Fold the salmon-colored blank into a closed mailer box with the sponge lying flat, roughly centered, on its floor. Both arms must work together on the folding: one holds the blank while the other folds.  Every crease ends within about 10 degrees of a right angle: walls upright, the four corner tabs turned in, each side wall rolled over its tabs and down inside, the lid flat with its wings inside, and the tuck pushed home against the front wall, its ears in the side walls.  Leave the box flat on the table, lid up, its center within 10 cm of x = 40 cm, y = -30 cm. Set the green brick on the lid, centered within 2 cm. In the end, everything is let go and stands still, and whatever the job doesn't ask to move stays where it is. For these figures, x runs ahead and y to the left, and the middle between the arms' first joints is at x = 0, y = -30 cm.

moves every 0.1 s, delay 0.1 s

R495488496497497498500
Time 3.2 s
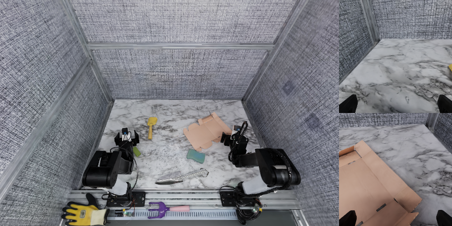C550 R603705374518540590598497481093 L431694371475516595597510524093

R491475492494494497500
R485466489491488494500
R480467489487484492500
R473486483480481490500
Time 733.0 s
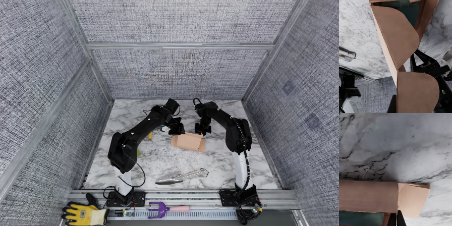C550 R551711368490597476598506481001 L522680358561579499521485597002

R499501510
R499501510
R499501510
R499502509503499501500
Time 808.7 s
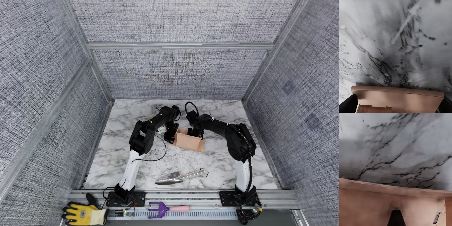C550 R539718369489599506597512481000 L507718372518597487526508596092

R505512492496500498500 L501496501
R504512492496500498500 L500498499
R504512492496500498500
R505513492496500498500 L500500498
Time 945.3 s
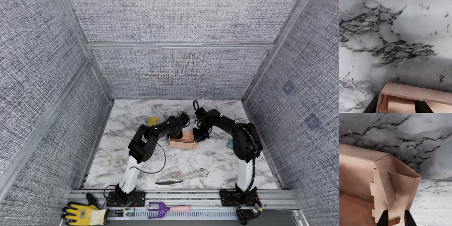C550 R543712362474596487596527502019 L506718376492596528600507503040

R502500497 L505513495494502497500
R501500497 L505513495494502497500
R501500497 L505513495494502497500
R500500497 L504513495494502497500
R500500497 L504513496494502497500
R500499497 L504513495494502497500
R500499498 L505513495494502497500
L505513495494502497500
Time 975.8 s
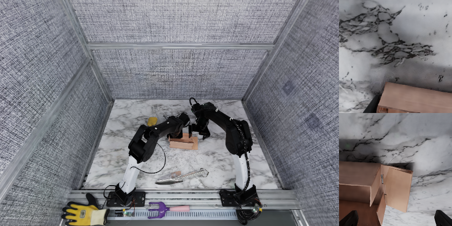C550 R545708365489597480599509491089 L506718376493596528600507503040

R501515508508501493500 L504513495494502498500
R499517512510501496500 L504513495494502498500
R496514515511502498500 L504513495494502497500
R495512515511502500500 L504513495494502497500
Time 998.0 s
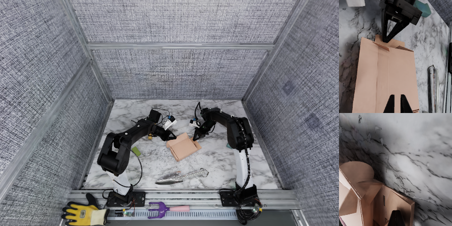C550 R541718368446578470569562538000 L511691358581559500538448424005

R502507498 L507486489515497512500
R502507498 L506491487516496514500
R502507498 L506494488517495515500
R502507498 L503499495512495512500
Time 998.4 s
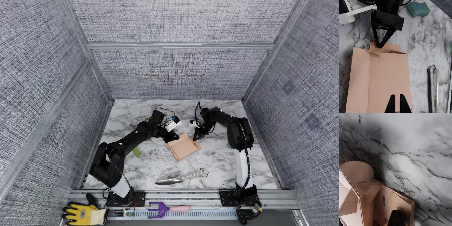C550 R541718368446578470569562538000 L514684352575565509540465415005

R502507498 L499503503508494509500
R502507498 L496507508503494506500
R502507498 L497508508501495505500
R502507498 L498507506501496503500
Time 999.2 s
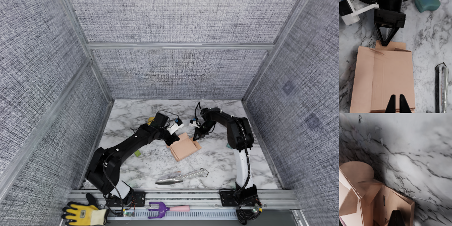C550 R541718368446578470569562538000 L513684352570570517546474415005

R502507498 L502501502
R502507498 L502501502
R502507498 L502502501
R502507498 L501502500
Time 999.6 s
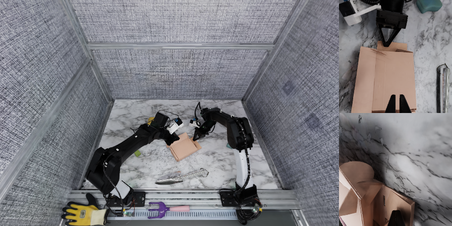C550 R541718368446578470569562538000 L513684352570570517547474415005

R502507498
R502507498
R502507498
R502507498 L493509506493500496511
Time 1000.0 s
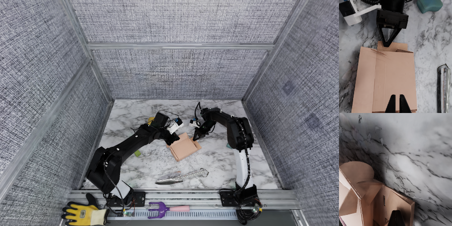C550 R541718368446578470569562538000 L514685353570570517547474415005

R502507498 L486518512486500493511
R502507498 L481525517480501489518
R502507498 L479525518478501487512
R502507498 L482517514479503484519
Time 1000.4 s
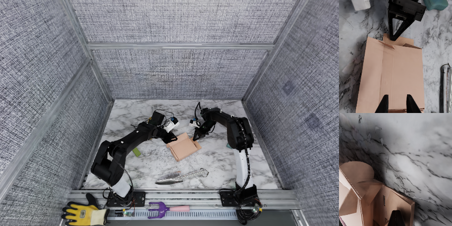C550 R541718368446578470568562538000 L507695358572568508549457424027

R502507498 L485510513480505482513
R502507498 L487507512481505482507
R502507498 L486508510481505482500
R502507498 L491505503485505486500
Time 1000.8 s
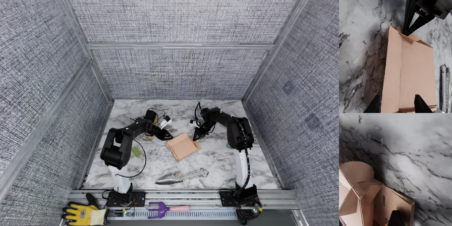C550 R541718368446578470568562538000 L501703366581559496543437435039

R502507498 L494501499490504489500
R502507498 L502497493494504492500
R502507498 L507497492497503493500
R502507498 L513500490497502494500
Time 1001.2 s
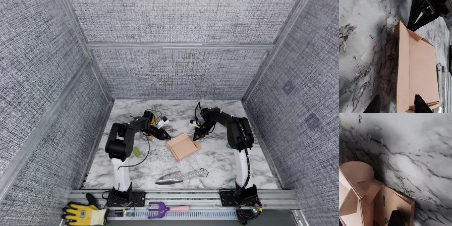C550 R541718368446578470568562538000 L500706367584554492538431439039

R502507498 L516503488497502495500
R502507498 L516503487496502496500
R502507498 L516500489497502496500
R502507498 L513499491497501496500
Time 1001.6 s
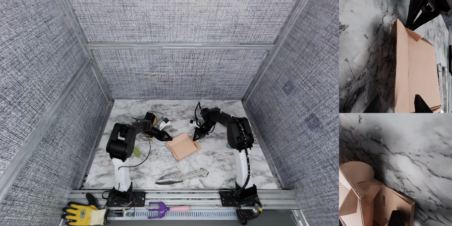C550 R541718368446578470568562538000 L503708365584553491537431438039

R502507498 L511500491497500497500
R502507498 L509498492496501497500
R502507498 L509497492497501497500
R502507498 L509497493497501497500
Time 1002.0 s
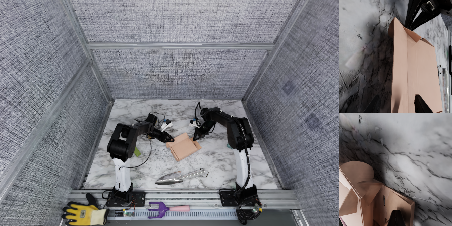C550 R541718368446578470568562538000 L506710364585552491537430438039

R502507498 L510498492497501498500
R502507498 L510498491497501498500
R502507498 L507498492497501498500
R502507498 L504497493497501498500
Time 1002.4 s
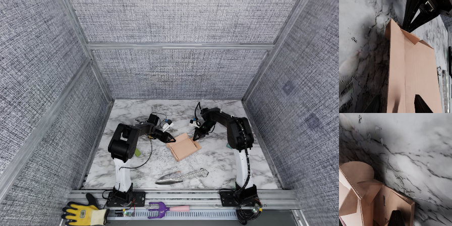C550 R541718368446578470568562538000 L508710363585552491536430439040

R502507498 L502496495
R502507498 L501496495
R502507498 L501496494497501499500
R502507498 L501496494497501499500
R502507498 L501496494497501499500
R502507498 L501496495
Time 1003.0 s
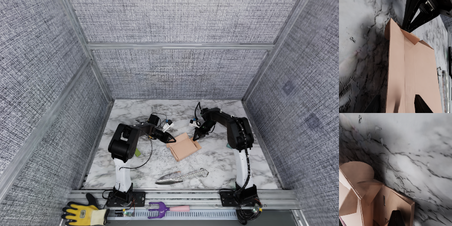C550 R541718368446578470568562538000 L508710363585552491536429439040

R502507498 L501496495
R502507498 L502496497
R502507498 L501497499
R502507498 L501497500
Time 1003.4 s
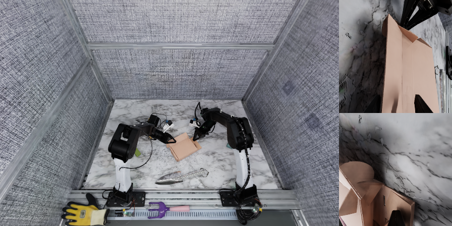C550 R541718368446578470568562538000 L508710361585551489535428441040

R502507498 L501497501
R502507498 L500497502
R502507498 L500498502
R502507498 L500498502
R502507498 L500498502
R502507498 L500498502
R502507498 L500498502
R502507498 L500498502
R502507498 L500498502
R502507498 L501494500
R502507498 L503490498
R502507498 L503484497501500499495
R502507498 L502482497500500500495
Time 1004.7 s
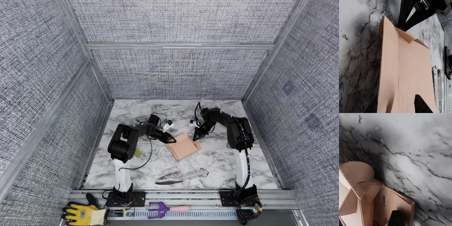C550 R541718368446578470568562538000 L509707361586550489535428439038

R502507498 L502482496500500501488
R502507498 L502481496500500502491
R502507498 L502481494502500503486
R502507498 L502482493503500504491
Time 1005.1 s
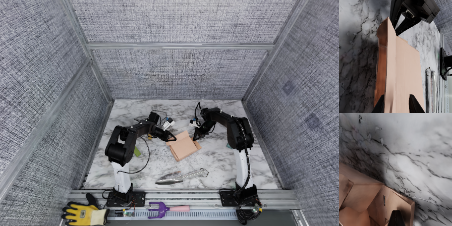C550 R541718368446578470568562538000 L510700361586550490534429438022

R502507498 L502485493505499506487
R502507498 L501488494507498508492
R502507498 L501490494511498511494
R502507498 L501492493513497513500
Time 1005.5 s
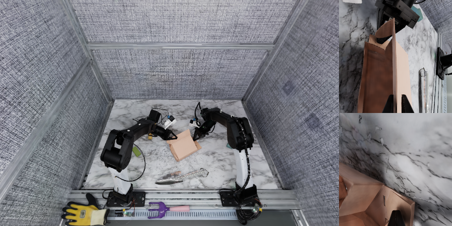C550 R541718368446578470568562538000 L511692358585552494534436431008

R502507498 L501494490515497515500
R502507498 L501497488517496516500
R502507498 L501500488518496516500
R502507498 L501501489518495517500
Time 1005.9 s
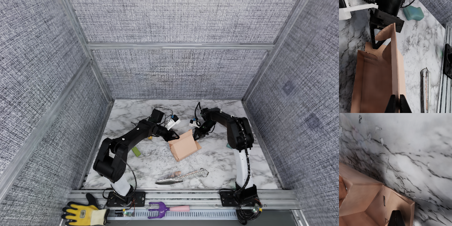C550 R541718368446578470568562538000 L514684353580560503538454420006

R502507498 L501503491519494517500
R502507498 L501504491519494517500
R502507498 L499507495516494515500
R502507498 L497510499513494512500
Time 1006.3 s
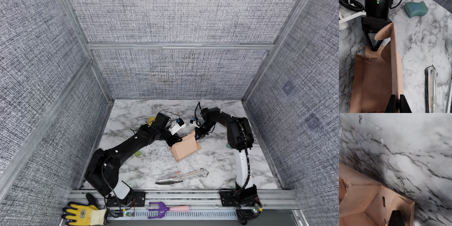C550 R541718368446578470568562538000 L518680347573567515541474413006

R502507498 L495512504510493511500
R502507498 L495511504510494510500
R502507498 L497507504510494508500
R502507498 L496507504509495507500
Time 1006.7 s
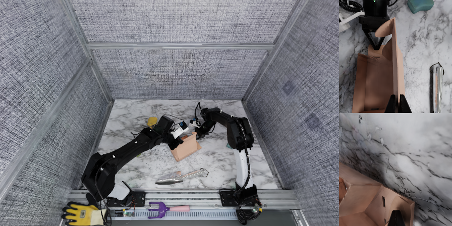C550 R541718368446578470568562538000 L518681345568570521544484412006

R502507498 L495507506507495506500
R502507498 L495508509506495504500
R502507498 L495508509504495504500
R502507498 L496507508504496503500
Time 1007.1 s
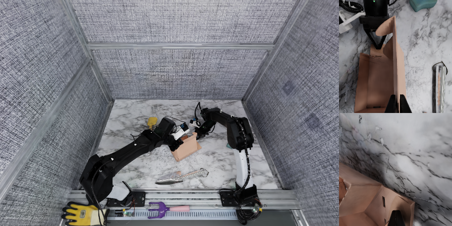C550 R541718368446578470568562538000 L518681344566571524545488412006

R502507498 L497506508504496503500
R502507498 L498505507503497502500
R502507498 L499504506502498501500
R502507498 L500502503
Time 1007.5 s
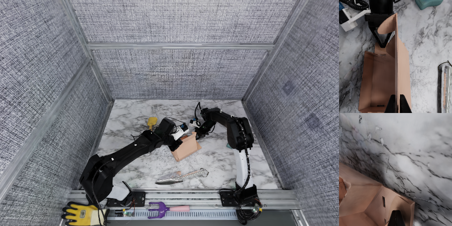C550 R541718368445578470568562538000 L517682346563572528548491413006

R502507498 L501502502
R502507498 L501502501
R502507498
R502507498 L501502500
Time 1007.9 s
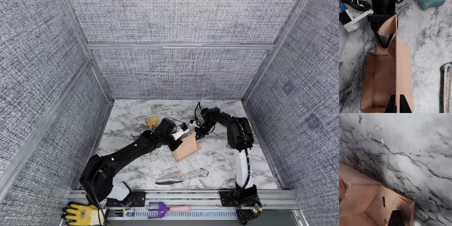C550 R541718368445578470568562538000 L517682346563572529548492413006

R502507498
R502507498
R502507498
R502507498
R502507498 L505499492506500504500
R502507498 L508496485513500507500
R502507498 L510495479518500510500
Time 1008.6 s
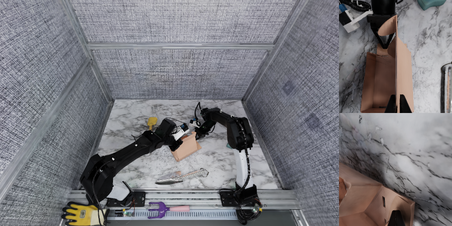C550 R541718368445578470568562538000 L519682344562572531547497412006

R502507498 L507492479521499511500
R502507498 L504493484522497512500
R502507498 L502495486523496513500
R503507498 L501497488524495513500
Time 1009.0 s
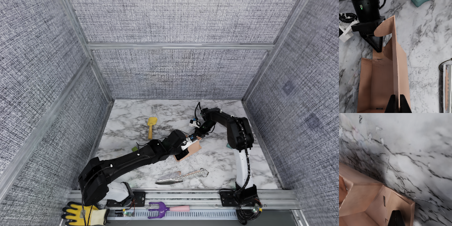C550 R541718368445578470568562538000 L525682335556571543543519412006

R503507498 L501498488525495513500
R502507498 L500499489525495513500
R502507498 L500501490525495513500
R502507498 L500504492526494513500
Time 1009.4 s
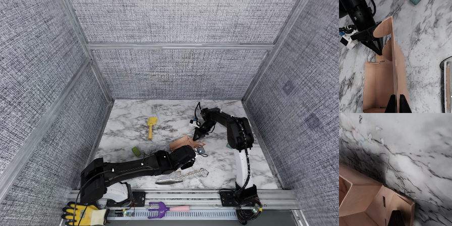C550 R541718367445578470568562538000 L528682327549566557538543418006

R502507499 L501506493526494513500
R502507498 L500508494526494513500
R503507498 L498509496524494513500
R503507498 L495507501520493511500
